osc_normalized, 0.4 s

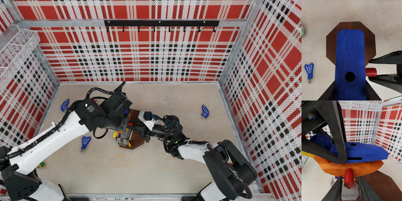R 280 10 218, 28 96 -1, 96 -28 2, 28. L 275 57 250, 49 -13 -86, -27 -96 0, 36. Camera -124 -61 876, 64 -1 -77, -1 -100 1

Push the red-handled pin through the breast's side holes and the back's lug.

[-0.022, -0.074, 0.003, 0.000, 0.000, 0.000, 0.40, 0.006, -0.004, 0.025, -0.010, -0.018, -0.001, 1.00]
